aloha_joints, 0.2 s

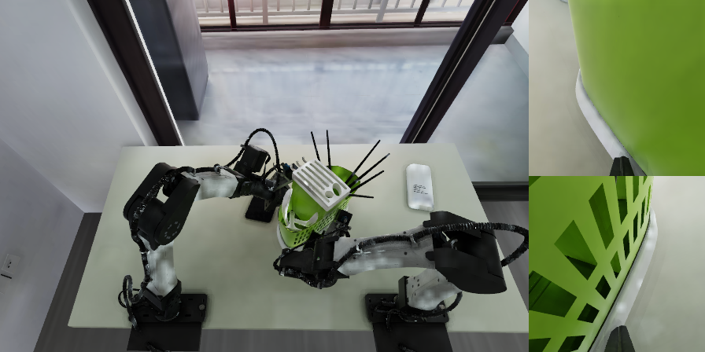R joints 79 90 46 -49 53 108, 178 -114 82, 78 -19 -60, -38 -90 -20, 0. L joints -34 109 60 -1 53 30, 277 -38 85, -13 -88 -47, -98 3 21, 0. Camera -159 33 875, 55 3 -83, 1 -100 -3
[-0.593, 1.905, 1.047, -0.024, 0.925, 0.532, 0.00, 1.370, 1.562, 0.802, -0.863, 0.930, 1.892, 0.00]

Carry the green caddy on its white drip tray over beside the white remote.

[-0.722, 2.068, 1.162, 0.119, 1.049, 0.530, 0.00, 1.322, 1.449, 0.678, -0.611, 1.028, 1.779, 0.00]
